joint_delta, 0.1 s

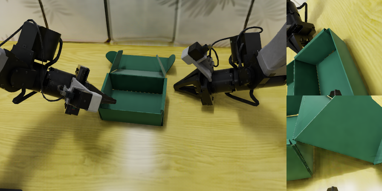R joints 12 117 42 25 -56 -43, 331 -90 18, 18 89 -42, 98 -21 -3, 0. L joints -24 90 28 16 53 90, 228 72 73, 6 -89 -45, -67 30 -68, 0. Camera -148 -21 514, 67 3 -75, 5 -100 0

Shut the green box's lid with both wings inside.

L497501497522475487500
